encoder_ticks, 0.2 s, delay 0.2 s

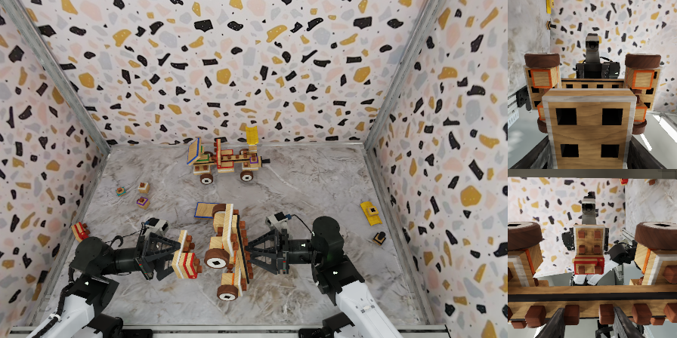R joints 20 48 27 12 -69 91, 154 -81 258, 1 100 -5, -15 -4 -99, 45. L joints -16 44 15 34 69 -104, 157 96 249, 10 -100 2, 16 4 99, 63. Camera -118 -107 907, 63 2 -77, 0 -100 -3
2275,2592,2353,2188,1260,3086,45,1871,2549,2221,2434,2832,860,63

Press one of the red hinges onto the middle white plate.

2275,2592,2354,2184,1269,3084,0,1733,2560,2231,2423,2683,876,22
